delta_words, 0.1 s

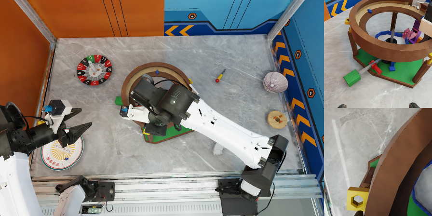R -36 635 181, -29 96 2, 14 2 99, 18. L -243 566 184, 70 45 56, 64 -3 -77, 56. Camera 837, 0 93 36, 100 0 0

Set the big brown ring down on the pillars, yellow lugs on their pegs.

R right 7 down 6 away 2 tipaway 1 tipright 2 close 18 L right 0 close 1
